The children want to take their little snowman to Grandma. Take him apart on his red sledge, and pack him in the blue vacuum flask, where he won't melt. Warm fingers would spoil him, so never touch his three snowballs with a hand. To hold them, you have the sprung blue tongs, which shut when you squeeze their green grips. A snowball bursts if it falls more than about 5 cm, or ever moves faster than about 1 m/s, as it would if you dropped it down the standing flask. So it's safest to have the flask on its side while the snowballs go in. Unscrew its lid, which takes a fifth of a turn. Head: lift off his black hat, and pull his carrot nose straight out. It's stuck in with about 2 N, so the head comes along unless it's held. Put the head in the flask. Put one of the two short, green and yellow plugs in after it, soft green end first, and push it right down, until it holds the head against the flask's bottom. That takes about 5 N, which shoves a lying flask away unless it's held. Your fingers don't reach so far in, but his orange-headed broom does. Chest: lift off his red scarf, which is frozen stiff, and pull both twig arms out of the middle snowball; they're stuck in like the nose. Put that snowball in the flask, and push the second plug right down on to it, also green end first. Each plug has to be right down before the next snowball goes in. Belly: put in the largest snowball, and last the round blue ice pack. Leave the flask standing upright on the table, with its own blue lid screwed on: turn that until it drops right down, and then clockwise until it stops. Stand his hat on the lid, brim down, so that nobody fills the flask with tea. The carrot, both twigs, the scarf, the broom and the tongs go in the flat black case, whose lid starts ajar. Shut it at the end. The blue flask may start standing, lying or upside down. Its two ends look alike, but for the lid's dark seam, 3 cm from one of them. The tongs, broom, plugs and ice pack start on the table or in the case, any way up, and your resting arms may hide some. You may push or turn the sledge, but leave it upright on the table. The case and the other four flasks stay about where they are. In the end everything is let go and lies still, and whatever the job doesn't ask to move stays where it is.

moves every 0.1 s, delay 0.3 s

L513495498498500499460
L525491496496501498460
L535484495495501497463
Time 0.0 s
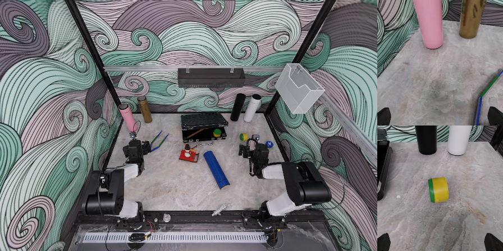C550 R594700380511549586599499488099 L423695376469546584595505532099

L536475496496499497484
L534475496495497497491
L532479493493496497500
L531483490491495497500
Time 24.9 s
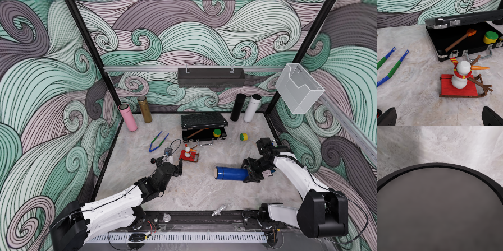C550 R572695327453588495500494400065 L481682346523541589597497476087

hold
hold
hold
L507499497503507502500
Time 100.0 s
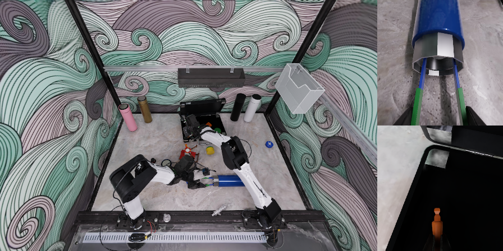C550 R498714423477575562594500534007 L523714327577564498499498400053

L499501499500500500490
L499502499500500501490
L499502499499500501494
L499502499
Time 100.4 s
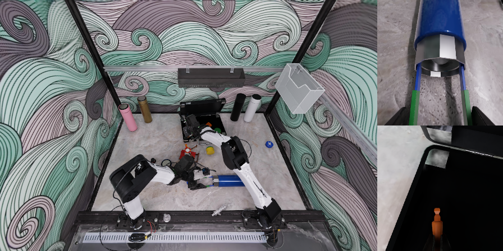C550 R498714423477575562594500534007 L523714328577563499500499400062

L499501498
L499502498
L499501498
L499501499
L499501499
L499501499
R500499500500500500515 L485502494498502501500
R500499500500500500515 L471502490497504501500
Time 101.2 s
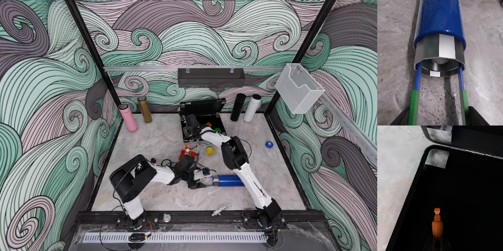C550 R498714423477575562594500534007 L523714328577564499500499400058

R500499500500500500512 L472501488497504500500
L469498488498504499500
L472496488498505498500
L466492491499504497500
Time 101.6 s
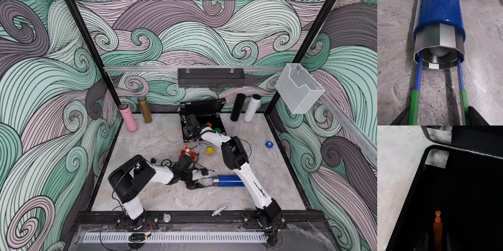C550 R498714423477575562594500534021 L517715327576565498500496400058

L462487492500503497500
R506490490498500498500 L468477501501501498500
R512481480495500497500 L476468508503500498500
R520472476494497496500 L483466513502499500500
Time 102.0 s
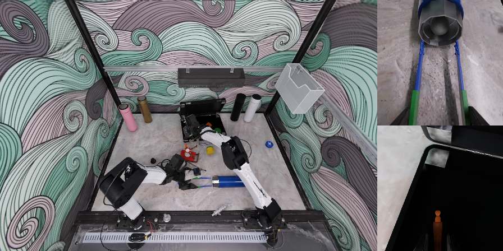C550 R499714423478575562594500534021 L508713327576565498501496400058

R524468477495494497500 L486464518501497501500
R524476476495492496500 L486464517499497501500
R524487472495490494500 L484465515498496502500
R524495471495489492500 L483465513498496502500
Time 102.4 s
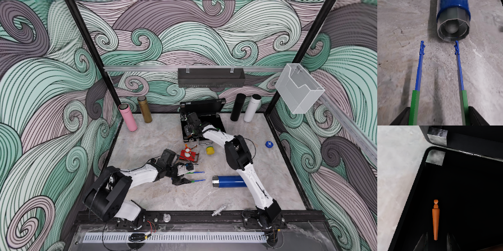C550 R502703417477576560593500536021 L501703333576565504505500400058

R523498469495489491500 L482464512498496502500
R522496469496488491500 L482464512499496502500
R524494469496488491500 L482464513499496502500
R527496467495487490500 L482464513499496502500
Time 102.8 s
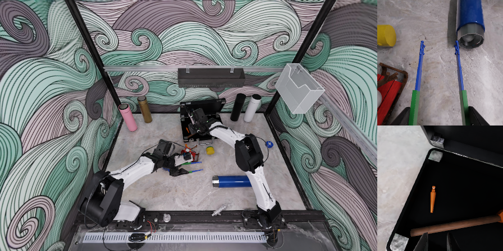C550 R508694410475579557590498543021 L497692341574566509512500401058

R529499466494486489500 L481463514499496502500
R531505463493486488500 L480467516500496502500
R531509461492485488500 L479472518500495502500
R532513459491484488500 L476482521501495502500
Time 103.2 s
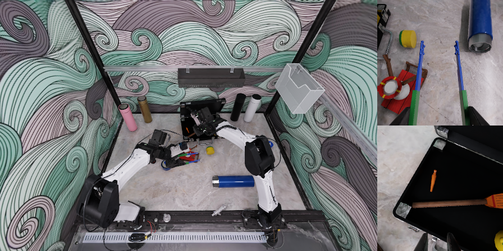C550 R515686401474581553585493553021 L492680348573567514518501402058

R532514459491484488500 L474487525502495501500
R532515459490484488500 L473494528504495500500
R531516458490484488500 L474498531507495499500
R531518457490483488500 L476505531509497498500
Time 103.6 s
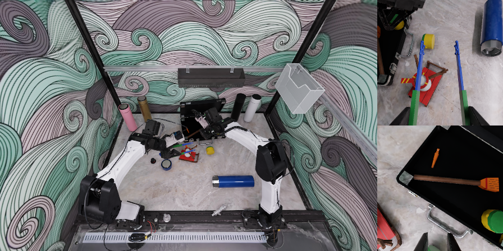C550 R524684391475585546577488563021 L485672356570568521525504403058

R532519456490483488500 L478507533512498497500
R532518456490483488500 L479509535514498496500
R532517457490484489500 L480511535514499495500
R532517456489484489500 L480514534514499495500
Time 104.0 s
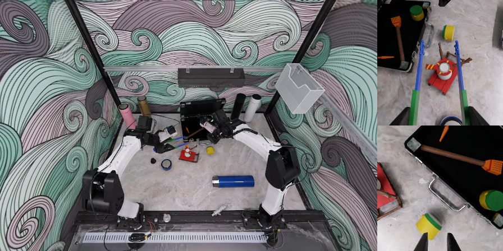C550 R533683380478590539566485573021 L476674366567568529533508406058

R532518455489483488500 L479514535515499495500
R532519455489483488500 L480514534515499495500
R532520454488483488500 L481513534515499495500
R533521454488483489500 L484517532512499496500
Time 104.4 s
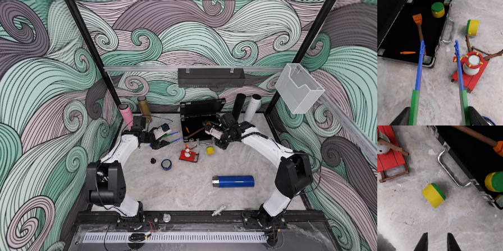C550 R542683370481593532555483582021 L468680376567563539538517409058

R533522454488484489500 L485521530509499497500
R533524453487484489500 L494528521503499499500
R532525453487483489500 L502533514498500501500
R532527455487483488500 L510534504492500503500
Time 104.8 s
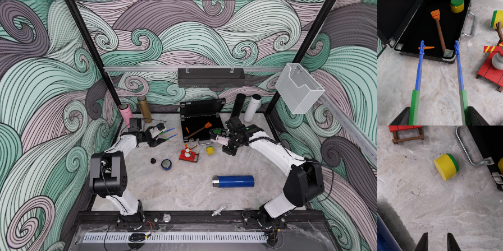C550 R551684359486596525542482589021 L462687386566558547542523412058

R533529455488484488500 L514536498487500505500
R533530456488484488500 L517535494484499506500
R532530457489485488500 L515534493482499506500
R524524467490488491500 L509525493486498505500
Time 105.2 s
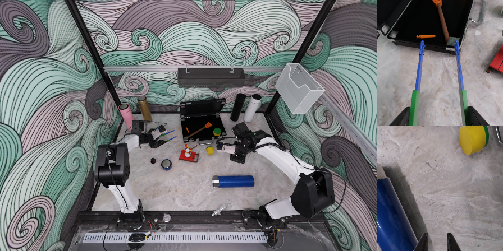C550 R560688348491598518528485595021 L463699388565563542542516411058

R522523470490489491500 L504523494488498504500
R520522473490491492500 L502520494491498503500
R521523472490491492500 L502520497493498502500
R519521473490492493500 L503518497494499502500
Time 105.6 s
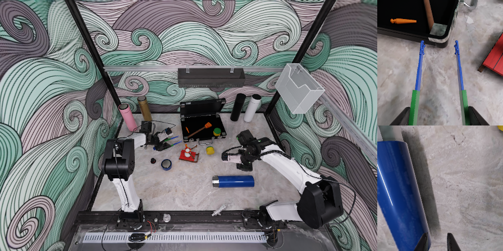C550 R566692340496599515516486598021 L468707386562572532541505409058

R515517478491494494500 L502512498496499501500
R513516479491495494500 L500509500
R512516479491495494500 L500507501
R513516478491495494500 L500508501
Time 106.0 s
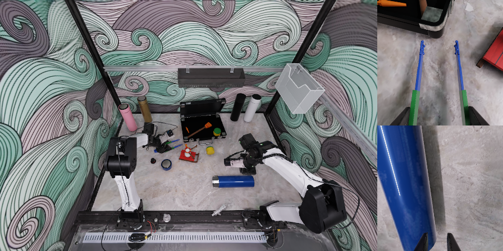C550 R570696336499599512510488599021 L469713385560575528541500409058

R513516478491495495500 L500509501
R513516478491496495500 L500509501
R513516478490496495500 L500510500
R511515481490496495500 L500509499
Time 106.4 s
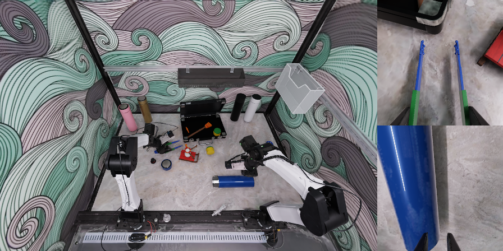C550 R571697334500599512507488599021 L469715385560575527542499409058

R509513483491497495500 L500508498
R508513483491498496500 L500507497
R508513483491498496500 L500507497
R508513483491498496500 L500506496
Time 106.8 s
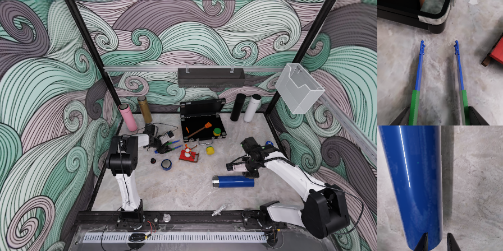C550 R573698333501599512505488599021 L469716386560575528542500409058

R507512484491498496500 L500504497
R506510486492499497500 L500501499
R504507490494499498500
R503505494496500499500
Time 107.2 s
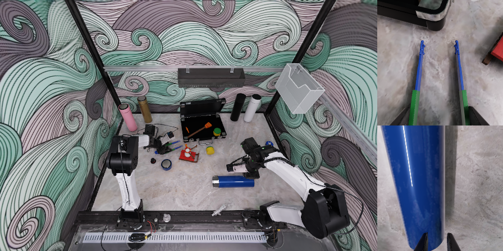C550 R574699331503600509503491600021 L469717385560575528542500409058

R501503497
hold
hold
hold
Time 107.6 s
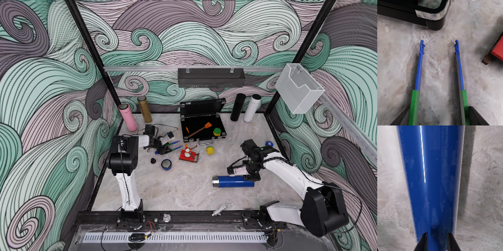C550 R575701328505600504503496600021 L469717385560575528542500409058

hold
R499500500500500500540
R499500500500500500540
R500500501500500500540
R500500501500500500525
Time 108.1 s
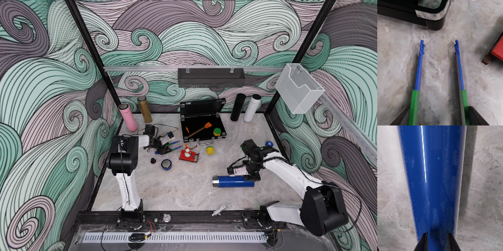C550 R575701328505600504503496600040 L469717385560575528542500409058

R500499501500500500516
hold
hold
hold
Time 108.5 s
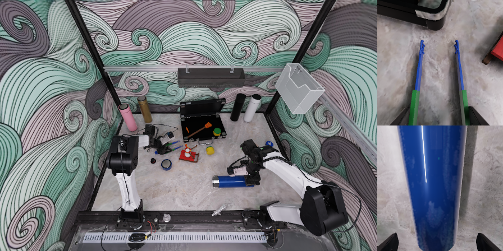C550 R575701328505600503503496600085 L469717385560575528542500409058

hold
R498510499
R496519498501498501500
R496519498
R496519501
R494517505503498501500
R495518505503498501500
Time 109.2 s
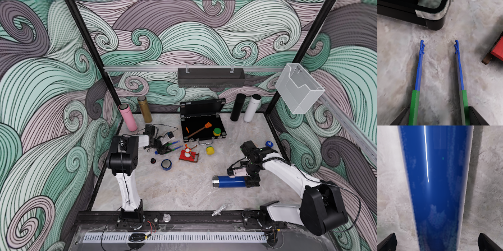C550 R576705326506600501503498600085 L469717385560575527542500409058

R495516504502498501500
R496510505503499502500
R496509505503499502500
R496509503
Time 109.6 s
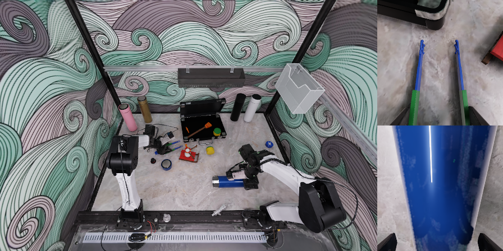C550 R575710326505600502502498600085 L469717385560575527542500409058

R496511503
R496511503
R496510503
R496507502
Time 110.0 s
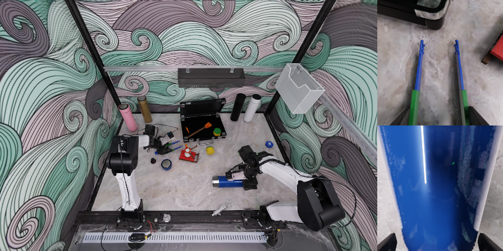C550 R575712327505600503502497600085 L469717385560575527542499409058

R497504502
R497503502
R497502501
R497502501
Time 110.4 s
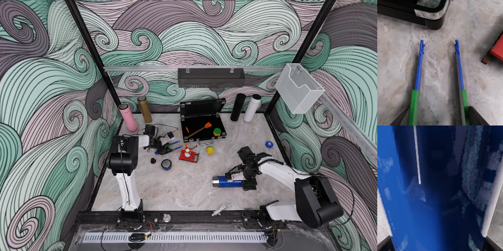C550 R575714327505600503502497600085 L469717385560575527542499409058

R497502500
R497502500
R497501500
R498500500
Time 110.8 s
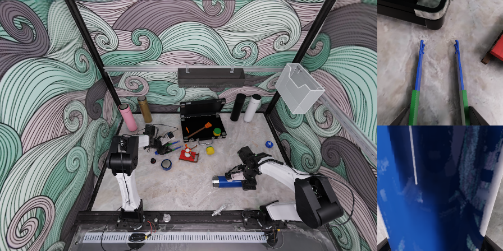C550 R575715328505600504502496600085 L469717385560575527542499409058

hold
hold
hold
hold
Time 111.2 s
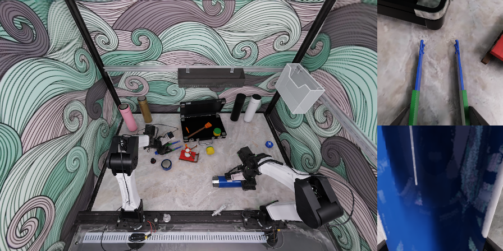C550 R574715328504600504501496600085 L469717385560575527542499409058

L500500500500500500518
L500500500500500500518
L500500500500500500510
hold
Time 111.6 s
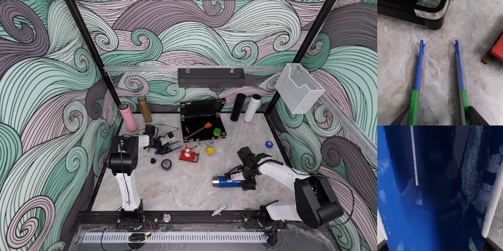C550 R574715327504600504501496600085 L469717385560575527542499409065

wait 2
L493477499502501499500
L486455498503501498500
L493446492501496499500
L502441488501492500500
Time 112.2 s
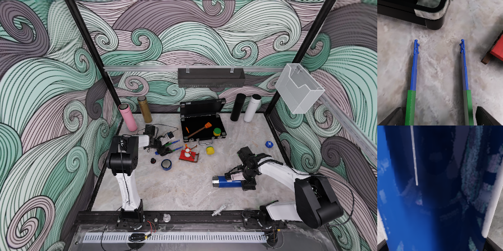C550 R574715327504600504501496600085 L469717385560576527542499409075

L516446490503489499500
L524457493504486498500
L525468492502484498500
L523470494502482497500
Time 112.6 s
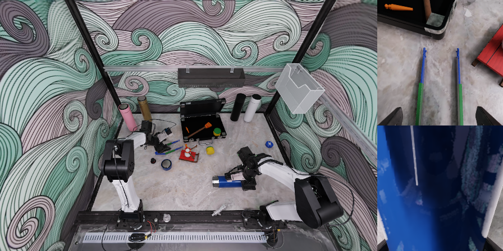C550 R574715327504600504501496600085 L469701383559574532546502411075

L522464498503481497500
L522460499504480497500
L522459500505479497500
L522460500505478497500
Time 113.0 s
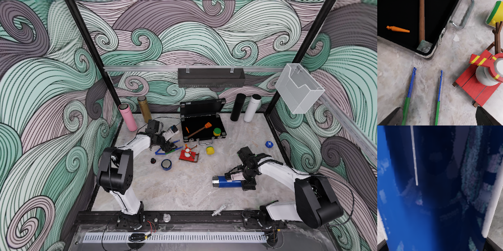C550 R574715327504600504501496600085 L479694379556574538556500417075

L523461501506476497500
L524461502507475497500
L526461504508473496500
L527459506510472495500
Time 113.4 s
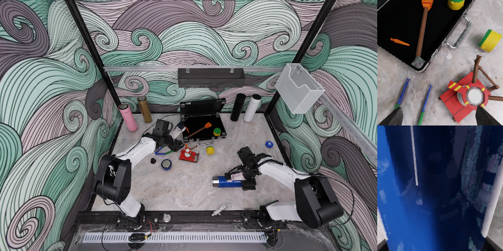C550 R574715328504600504501496600085 L489686375550574546568500426075

L528463506511470495500
L528468505511469494500
L529475506510468494500
L528484507509467494500
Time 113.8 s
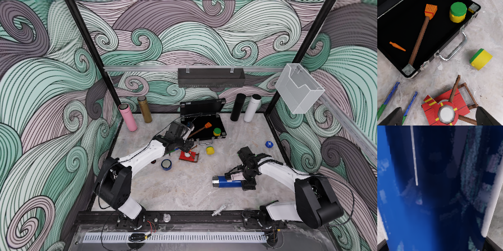C550 R574715328504600504501496600085 L502680372541572556580502440075

L528488506509467495500
L526489503508467495500
L525490502508467495500
L523493502508467496500
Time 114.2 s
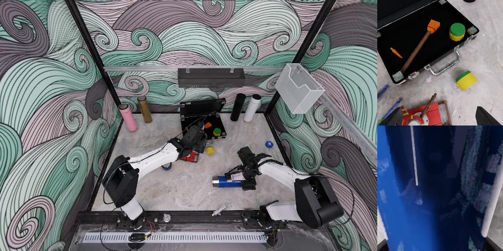C550 R574715328504600504501496600085 L517677369528567568591503459075

L517505502508470497500
L512515501507472498500
L503526501506477499500
L501529503506481499500
